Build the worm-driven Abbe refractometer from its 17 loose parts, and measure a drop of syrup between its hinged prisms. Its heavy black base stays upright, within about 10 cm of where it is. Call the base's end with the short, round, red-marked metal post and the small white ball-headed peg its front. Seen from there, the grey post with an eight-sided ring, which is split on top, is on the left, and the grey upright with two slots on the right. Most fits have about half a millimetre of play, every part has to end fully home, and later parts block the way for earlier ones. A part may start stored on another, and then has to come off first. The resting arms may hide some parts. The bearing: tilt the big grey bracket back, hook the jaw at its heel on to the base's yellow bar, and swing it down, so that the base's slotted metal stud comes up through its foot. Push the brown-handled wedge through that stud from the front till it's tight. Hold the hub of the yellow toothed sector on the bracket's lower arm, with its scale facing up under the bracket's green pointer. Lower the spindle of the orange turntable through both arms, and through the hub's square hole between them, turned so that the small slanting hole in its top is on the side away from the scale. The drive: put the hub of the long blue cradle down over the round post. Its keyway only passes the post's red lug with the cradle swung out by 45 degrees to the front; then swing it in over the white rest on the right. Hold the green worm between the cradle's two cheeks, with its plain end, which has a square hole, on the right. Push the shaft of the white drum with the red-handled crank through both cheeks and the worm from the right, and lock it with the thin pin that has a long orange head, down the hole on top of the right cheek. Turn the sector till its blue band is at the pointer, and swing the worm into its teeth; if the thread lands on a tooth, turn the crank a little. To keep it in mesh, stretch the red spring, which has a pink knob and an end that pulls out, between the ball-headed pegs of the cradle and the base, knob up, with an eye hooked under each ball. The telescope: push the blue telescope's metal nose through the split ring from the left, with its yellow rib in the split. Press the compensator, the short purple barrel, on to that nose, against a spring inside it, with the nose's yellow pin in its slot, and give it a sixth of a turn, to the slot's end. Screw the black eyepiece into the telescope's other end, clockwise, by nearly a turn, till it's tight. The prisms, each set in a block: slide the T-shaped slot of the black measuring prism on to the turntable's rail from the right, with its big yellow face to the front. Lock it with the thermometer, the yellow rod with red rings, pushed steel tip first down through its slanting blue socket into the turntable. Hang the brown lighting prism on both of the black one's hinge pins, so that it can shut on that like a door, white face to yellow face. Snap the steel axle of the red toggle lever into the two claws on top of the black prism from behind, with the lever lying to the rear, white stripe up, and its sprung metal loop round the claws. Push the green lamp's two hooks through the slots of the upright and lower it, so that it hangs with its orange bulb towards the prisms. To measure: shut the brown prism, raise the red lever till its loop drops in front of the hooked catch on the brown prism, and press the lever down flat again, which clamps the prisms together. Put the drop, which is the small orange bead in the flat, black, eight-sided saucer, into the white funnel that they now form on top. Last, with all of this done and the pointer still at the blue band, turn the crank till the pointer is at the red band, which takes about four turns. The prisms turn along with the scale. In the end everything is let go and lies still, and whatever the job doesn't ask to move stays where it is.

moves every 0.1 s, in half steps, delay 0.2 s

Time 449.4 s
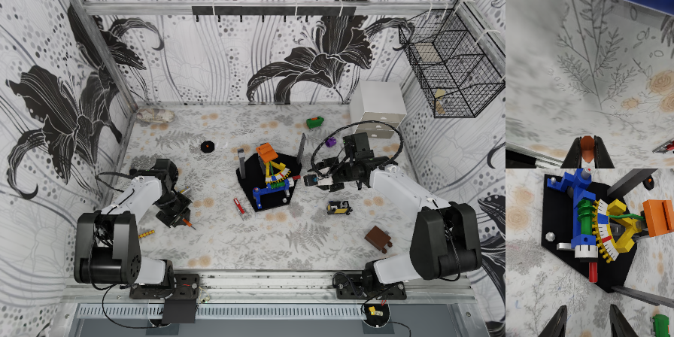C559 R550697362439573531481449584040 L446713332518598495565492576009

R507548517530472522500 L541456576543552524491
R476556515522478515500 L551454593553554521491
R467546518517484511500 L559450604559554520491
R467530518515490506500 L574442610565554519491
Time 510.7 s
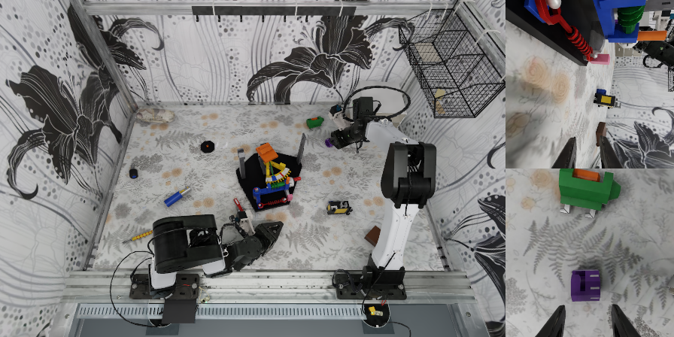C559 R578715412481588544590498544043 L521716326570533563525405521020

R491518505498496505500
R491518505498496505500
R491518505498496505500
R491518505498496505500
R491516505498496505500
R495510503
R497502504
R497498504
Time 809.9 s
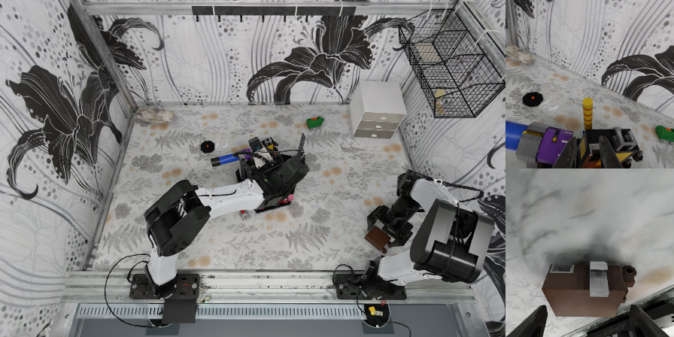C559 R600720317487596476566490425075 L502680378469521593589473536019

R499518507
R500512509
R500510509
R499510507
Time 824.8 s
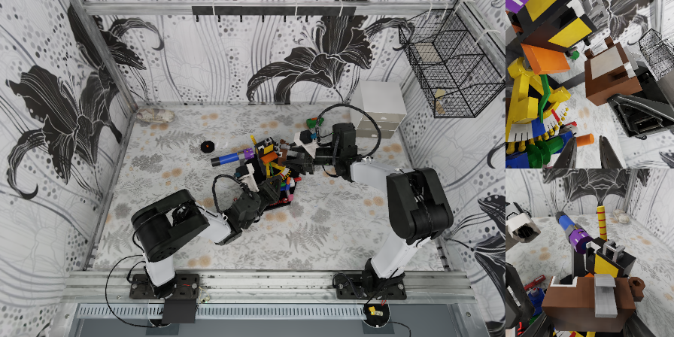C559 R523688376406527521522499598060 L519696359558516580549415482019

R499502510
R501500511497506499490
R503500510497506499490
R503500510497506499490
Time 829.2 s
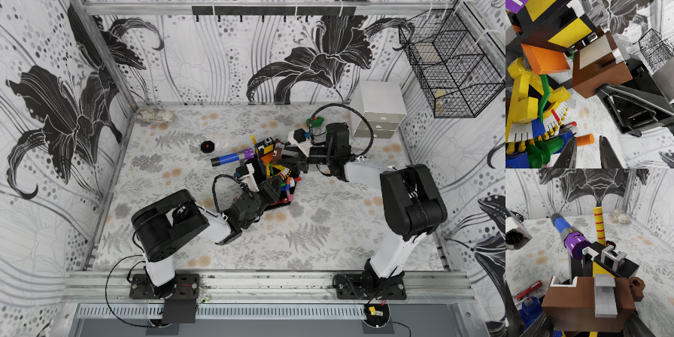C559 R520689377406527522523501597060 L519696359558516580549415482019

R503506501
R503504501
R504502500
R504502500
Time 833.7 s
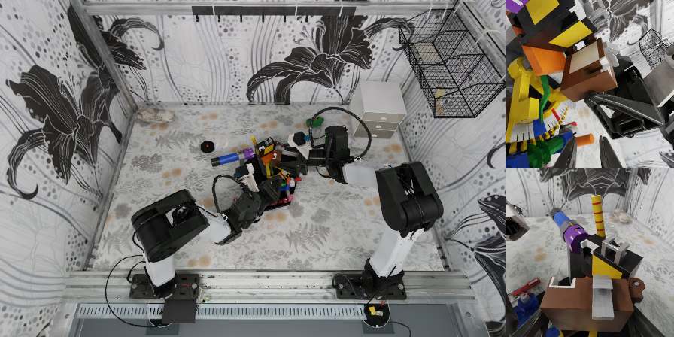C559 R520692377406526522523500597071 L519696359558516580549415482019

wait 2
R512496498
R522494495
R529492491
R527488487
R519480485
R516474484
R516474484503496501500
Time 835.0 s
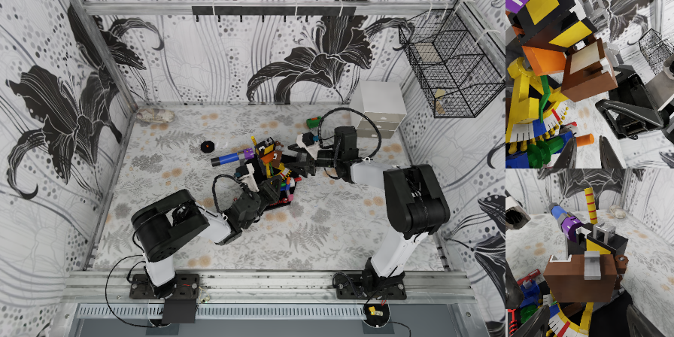C559 R527692377407527523524500597071 L519696359558516580549415482019

R500482488
R500482488
R500482488
R501480490
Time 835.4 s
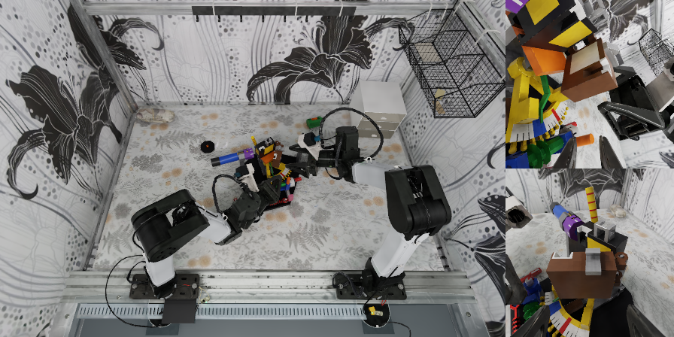C559 R528692377407528523524500597071 L519696359558516580549415482019

R500480491
R500480491
R500478491
R500478491
R500478491
R500480491
R500480491
R501482493
R501488493
R501490493
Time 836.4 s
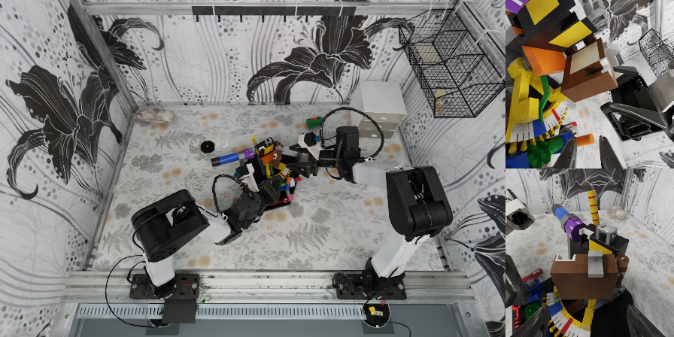C559 R528691376406527523524500597071 L519696359558516580549415482019

R500490496
R500490496
R500490496
R500490496
R502490495
R500490496
R501492497
R501494497
R501496497
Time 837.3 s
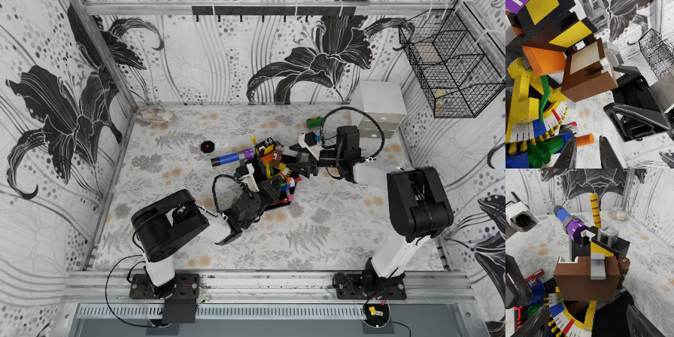C559 R528690376406527522523500597071 L519696359558516580549415482019

R501496497
R501496497
R501496497
R501496497
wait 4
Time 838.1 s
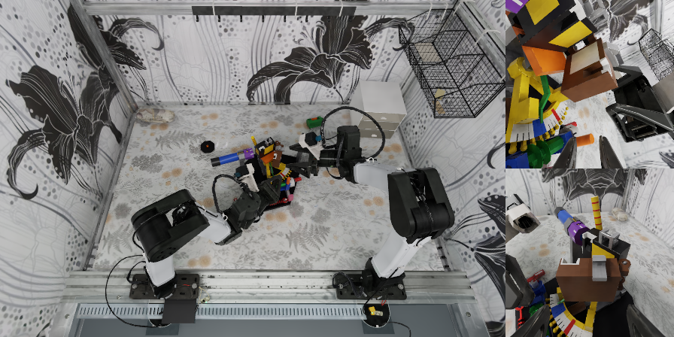C559 R528690375406527522523500597071 L519696359558516580549415482019

hold
L486488474
L471474450
L438450449499494519500
L414432467499488532500
R522490495 L391444509497482557500
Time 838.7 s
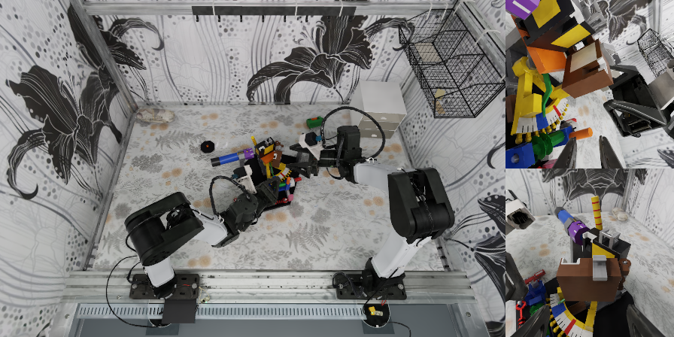C559 R528690375406527522523500597071 L516692354559516579549415481019

R544478490499498498500 L377486537489480581500
R517442482497500495500 L367526552480482597500
R476410472494500489500 L365540541472488599500
R425396468491502484500 L361544516467496593500
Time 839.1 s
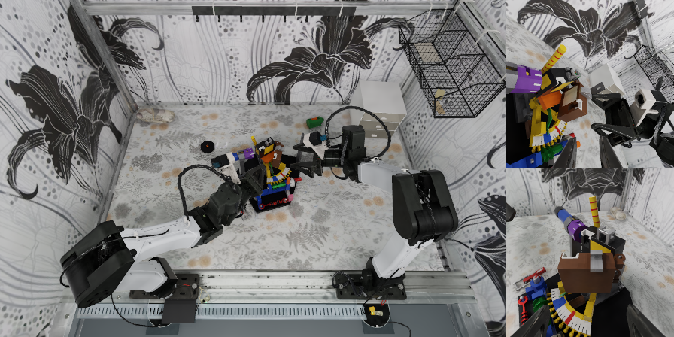C559 R534688375407528524525501597071 L499674361544524587568428485019

R403404468485510481500 L360536499464500588500
R397438465471524477492 L361532482459504579500
R399468466461536474492 L361526471457508571500
R400496463455550472487 L368528458457510562500
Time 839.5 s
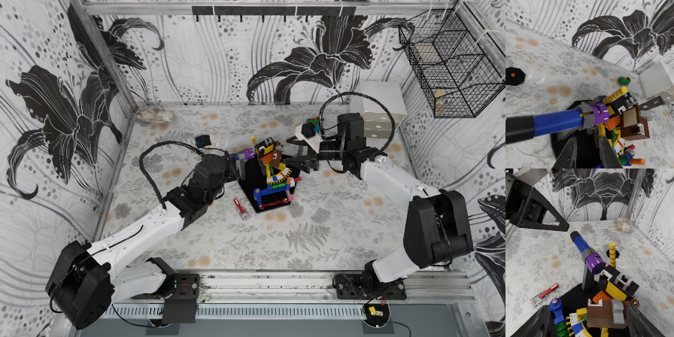C559 R518669366408533520521499598067 L476675367523548585591459499019

R406508465456560469491 L378528448456512553500
R417538465459572467487 L396526443459514543500
R429556470463580465491 L410522444462514534500
R448586480472584465487 L426516447469514526500
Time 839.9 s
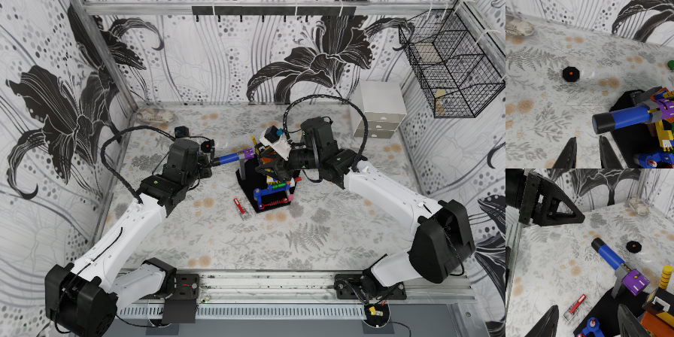C559 R499669353417551524535515592051 L455676364507566575599484505019

R461606491480584463491 L437512452472512520500
R477624503490578465488 L466508462482512512500
R489626508499572469492 L487504473488510507500
R497614515507560476495 L503502480492510502500
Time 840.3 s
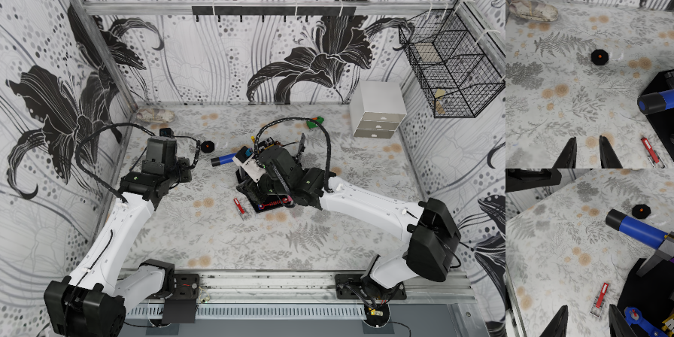C559 R489685343438570536563517576035 L442677359500576565600496505019

R501608518512552480500 L504498486496506500500
R502600524513542486500 L503494489
R496588527514534492500 L502494492
R493574529514524497500 L501492493
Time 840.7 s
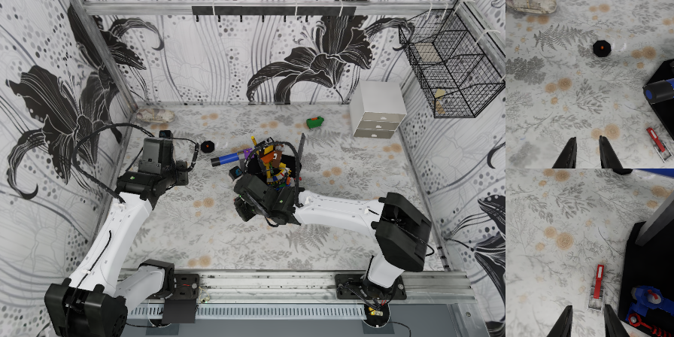C559 R489703341458578546579506561030 L442678358501578563600497501019

R489562531513520500500 L501492493
R486550533513516502500 L501492493
R486542533513512502500 L501492493
R487534530510510501500 L501492493
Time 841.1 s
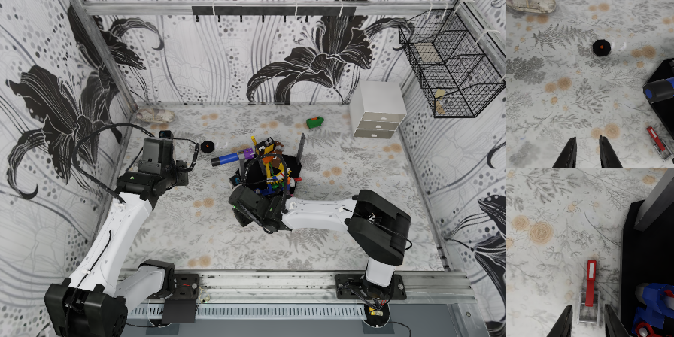C559 R489714343464578550583503556030 L442678357501578563600497501019

R488530529510510501500 L501492493
R491522525509510500500 L502494495
R492514523510508501500 L500496496
R494508522510508501500
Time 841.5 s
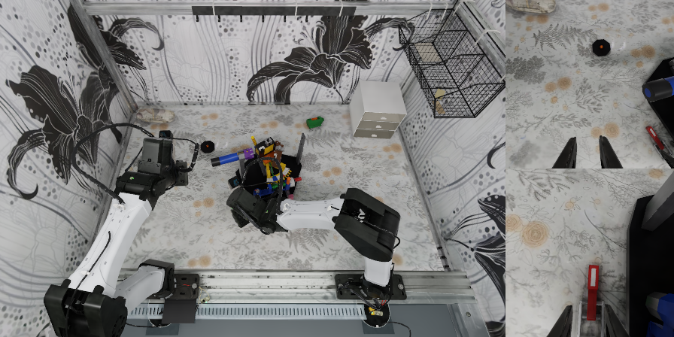C559 R487718344464578551583503555030 L442678357502578563600497501019

R495506521510508501500
R497508520509510500500
R499508519508510498500
R499510519508510498500
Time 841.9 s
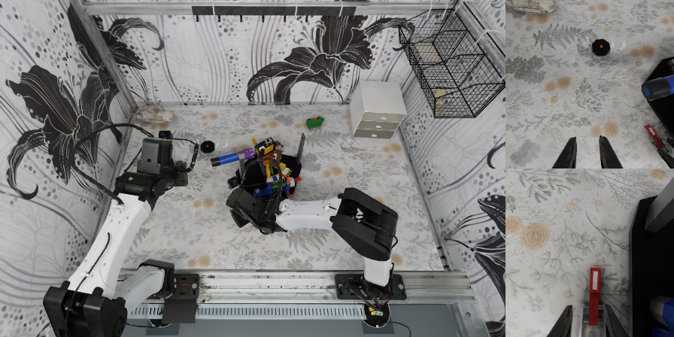C559 R486718345463577551583504555030 L442678357502578563600497501019

R499510519508508498500
R499510519508508498500
R499510519508508498500
R499510519508508498500
R499510519508508498500
R500506516506508499500
R496498514505506502500
R494490510505504504500
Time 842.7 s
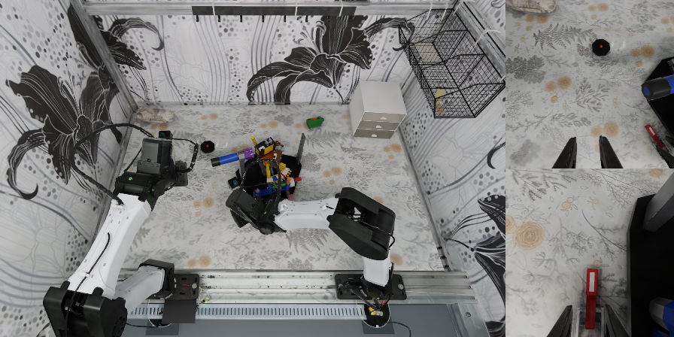C559 R487721346465577553584501554030 L442677357502578563600497501019

R491490509505504504500
R492492507
R494492506
R493494504
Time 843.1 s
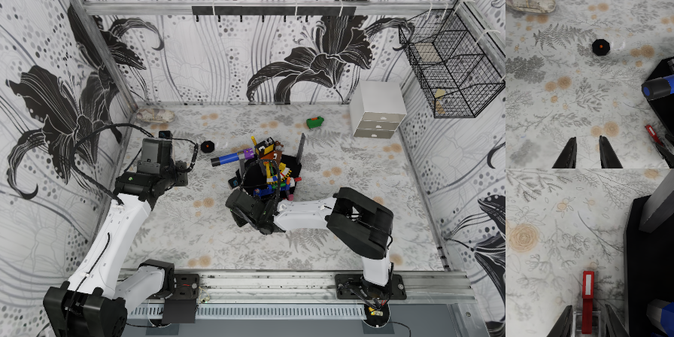C559 R487720346466576555585500553030 L442677357502578563600497501019

R493494504
R493494504
R493494504
R493494504
R492494502
R494496501
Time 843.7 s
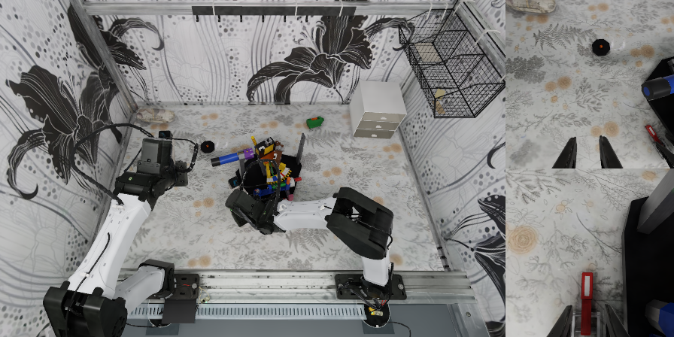C559 R487720347466576555585500552030 L442677357502578563600497501019

hold
hold
hold
R495510507
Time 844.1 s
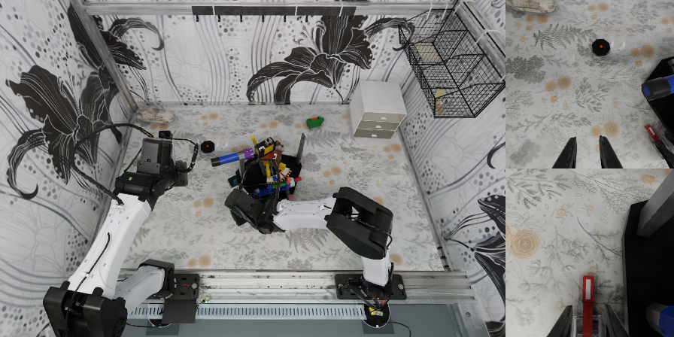C559 R486720347466576556586501552030 L442677357502578563600497501019

R492516514
R490520515
R492518515
R492512514
R489510513
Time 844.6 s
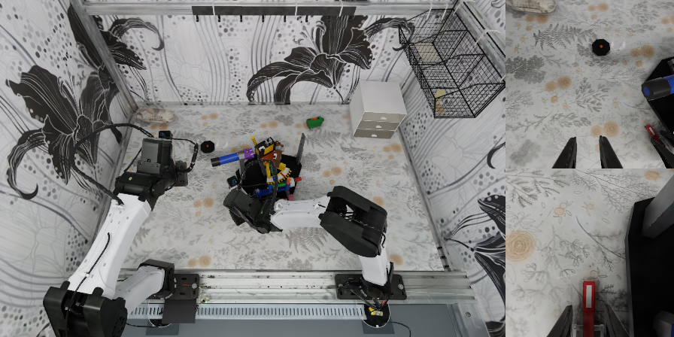C559 R485723349466576556586500551030 L442677357502578563600497501019

R491508509
R493510508
R493510508
R492508507
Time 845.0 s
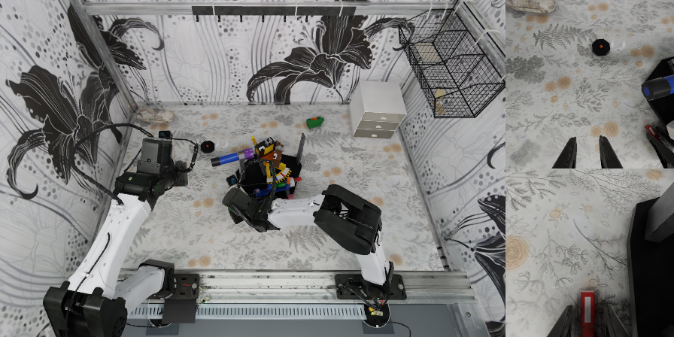C559 R484725351466575557586501550030 L442677357502578563600497501019

R493506504
R496502500
R497500499
hold
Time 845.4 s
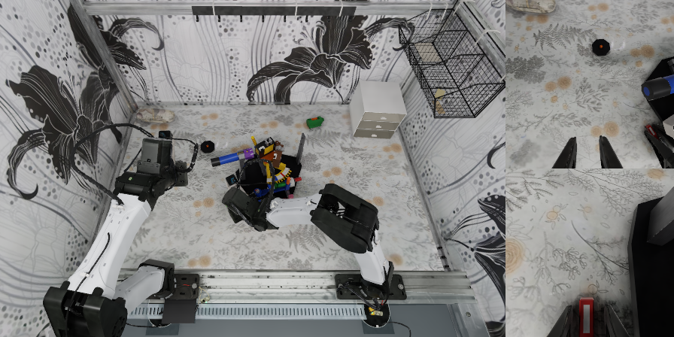C559 R484726352467575557587501550030 L442677357502578563600497501019

hold
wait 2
R496502497
R496502497
R496500497
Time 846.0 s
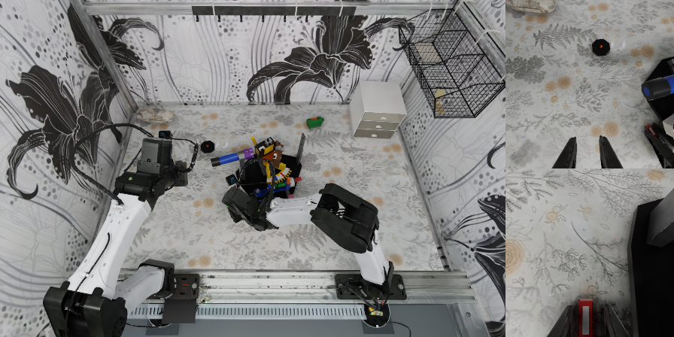C559 R484726352466575557586500551030 L442677357502578563600497501019

R496500497
hold
hold
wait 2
R501502497498500501469
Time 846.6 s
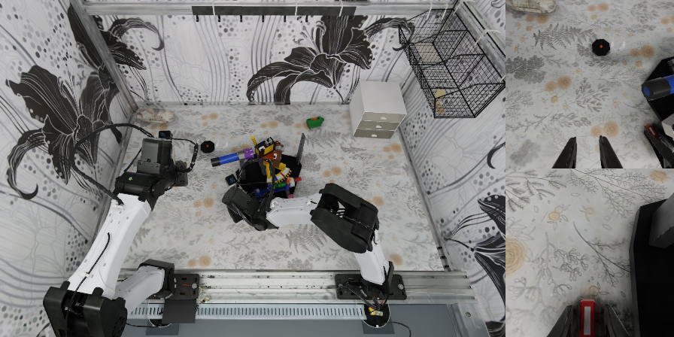C559 R483725352466575556586501551030 L442677357502578563600497501019

R501502497497500499469
R502502499499500498489
R502502499500500500489
R504504498499502498489
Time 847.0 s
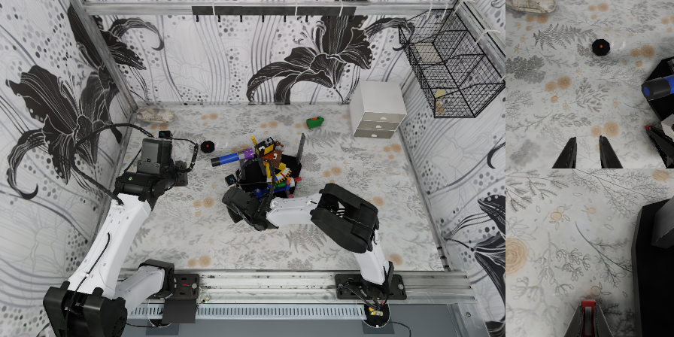C559 R483725352465575556585501552011 L442677357502578563600497501019

R504504498
R504504498
R504504498
R504504498
R504504498
R506504499
R506502499
R504502500
R504502498
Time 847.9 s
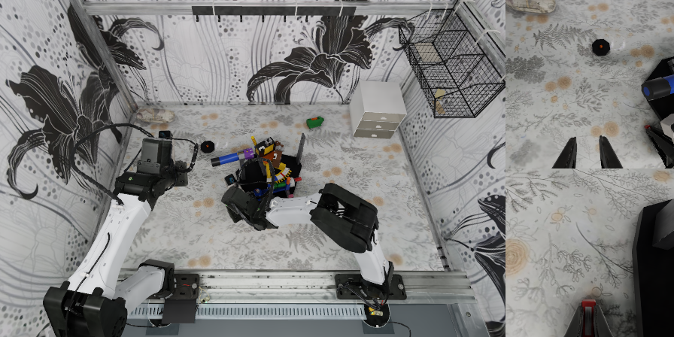C559 R483725352465575556585501552011 L442677357502578563600497501019

hold
R504502498
R504502500
R504502500
R504474503
R502446504
R497406506
R490366510
R490338519503500505490 L509480488502500495500
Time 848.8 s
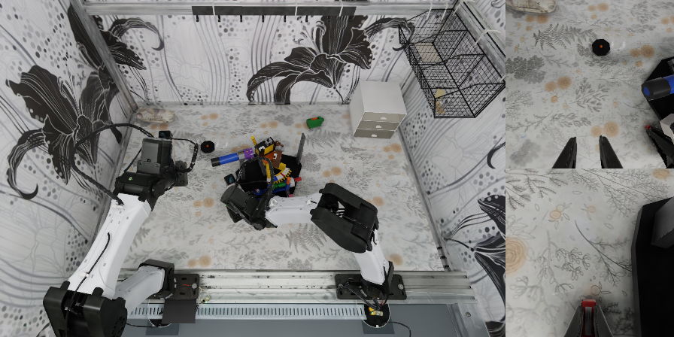C559 R483724352468578554586499552011 L442677357502578563600497501019

R496332525 L521458475502500487500
R511348533 L550460491505500463500
R521366539497498495490 L576476511507498442500
R529380546495496491490 L598506529500500425500
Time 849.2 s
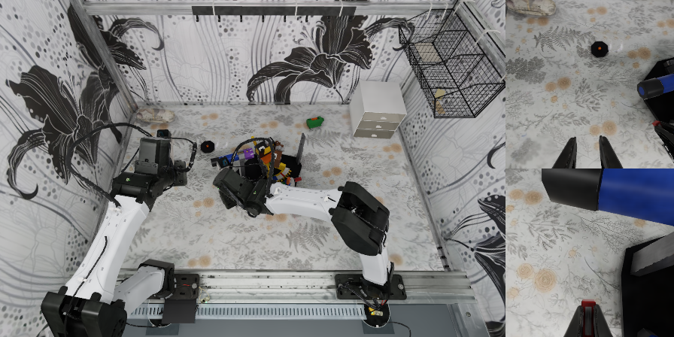C559 R478699357465574557587502550011 L444672355506575566600492501019

R532384551493494492490 L611516540498500417500
R539400559493494490490 L613522541493504413500
R545422562491492487490 L616516537494508410500
R553450564489490483490 L614506529491512409500
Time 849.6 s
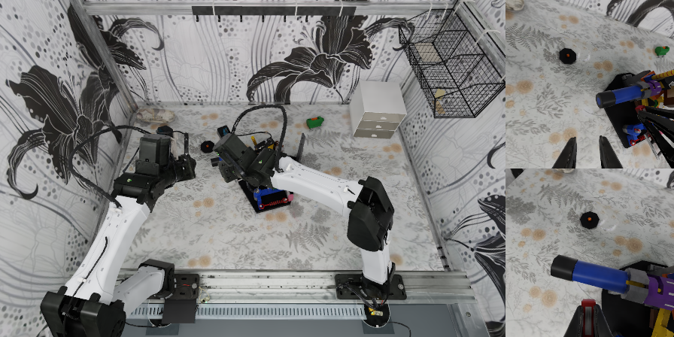C559 R481676369464572559588504548011 L457673360531569566591458502019

R560462561486490483490 L616498521490516410500
R566468558488488486490 L614494509486522412500
R567468552489488488490 L612492496483526414500
R567484548490488490490 L606494481477530419500
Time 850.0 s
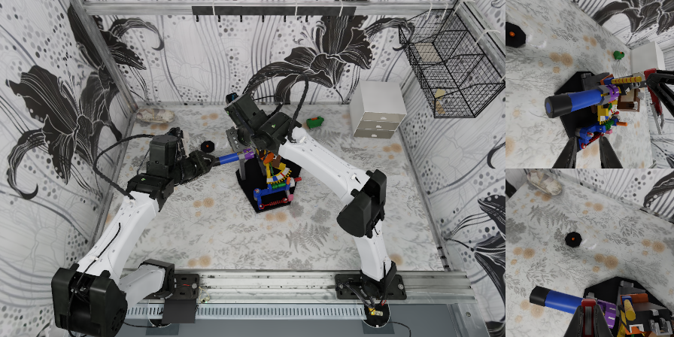C559 R489664384467574558588502547011 L472676363559553561566425502019

R562494546491488491490 L605492470474536423500
R548524538491486491490 L597492472477534437500
R533540535493486495490 L587494476482530450500
R514554522494486497490 L572494486489520467500
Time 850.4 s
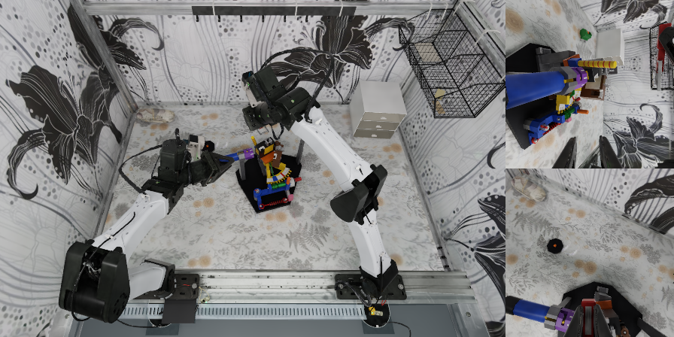C559 R501660395469576557588500547011 L486677361582535546536407507019

R498558517497488499490 L557498492495512478500
R487540509502490504490 L542502498497506486500
R481514508509490509490 L534508500498504492500
R483488507513492511490 L521512500497502495500
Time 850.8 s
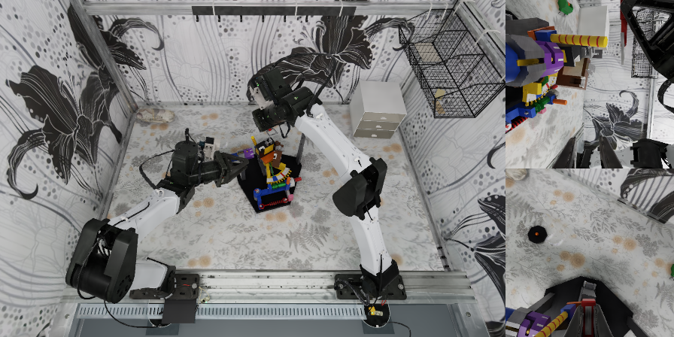C559 R506675399473582550587499548011 L496676360589525538524403507019

R486474503513492511490 L512512500
R488454502516494512490 L505510502
R491448500516494512490 L504510500
R492448498513494511490 L504512500
